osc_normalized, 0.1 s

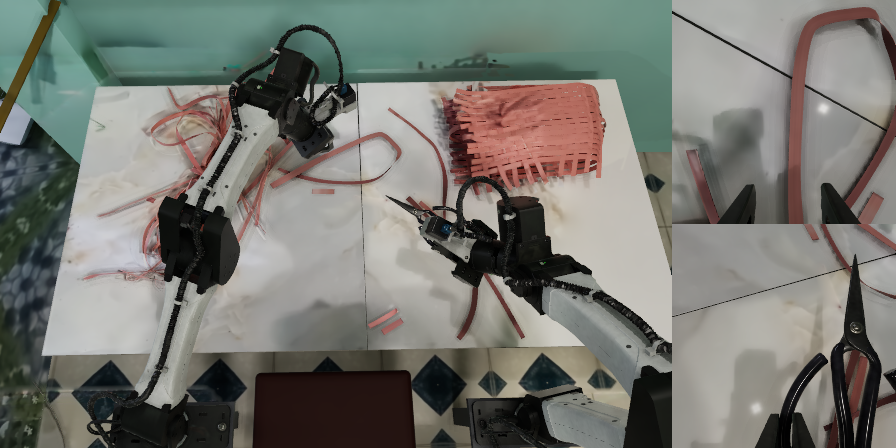R 299 -165 77, 40 57 -72, 89 -42 17, 8. L 534 46 69, 23 -42 -88, -87 -49 0, 39. Camera 29 28 888, 36 -1 -93, -1 -100 0

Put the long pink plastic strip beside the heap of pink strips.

[0.000, 0.000, 0.000, 0.000, 0.000, 0.000, 1.00, 0.001, 0.005, -0.005, 0.000, 0.000, 0.000, 0.17]
